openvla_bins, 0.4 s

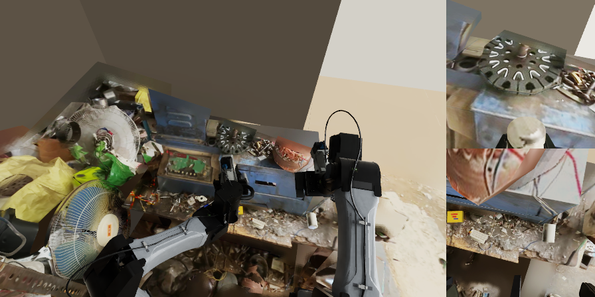R 266 113 679, 2 25 97, 100 -1 -2, 92. L 33 68 777, 11 -64 76, 98 -7 -20, 24. Camera 902, -3 -68 -73

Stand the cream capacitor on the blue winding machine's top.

128 128 128 128 128 128 255 163 118 120 152 128 143 0
